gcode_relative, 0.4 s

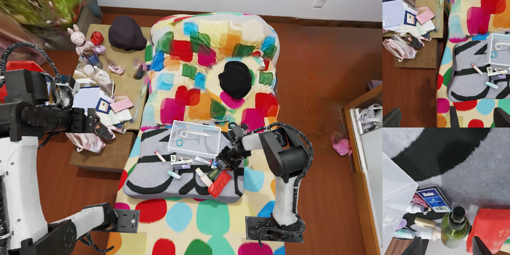R 267 -131 59, -19 41 -89, -65 -74 -20, 49. L 276 352 478, 45 -1 -89, -1 -100 0, 94. Camera 26 17 1016, 41 1 -91, 5 -100 1

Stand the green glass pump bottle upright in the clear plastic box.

T1 G91 G1 X0.2 Y-0.4 Z0.4 A0.2 B-0.2 C-0.2 S49.1
